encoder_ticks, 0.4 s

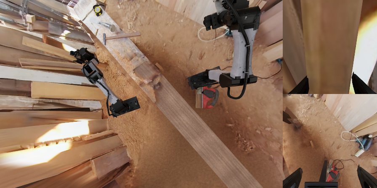R joints -13 77 98 -85 -5 -12, 270 -355 313, 47 -1 -88, 1 -100 2, 92. L joints 18 174 113 42 -45 -11, 568 620 -99, 42 88 -22, 90 -44 -4, 68. Camera 3 5 1088, 5 14 -99, -34 -93 -15
1900,2919,3167,1083,1993,1910,92,2254,4032,3332,2530,1539,1920,68

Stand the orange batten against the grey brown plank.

1900,2919,3167,1083,1993,1910,92,2255,4046,3322,2511,1550,1919,33
